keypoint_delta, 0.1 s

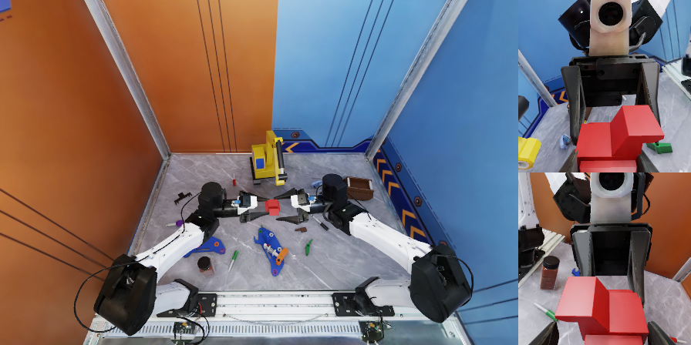R 63 611 365, -99 13 -3, -8 -34 94, 66. L 24 606 369, 99 6 8, 6 37 -93, 42. Camera 874, 0 76 65, 100 0 0

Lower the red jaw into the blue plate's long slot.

R499493503498501500500495507 L500500500498484539502515460
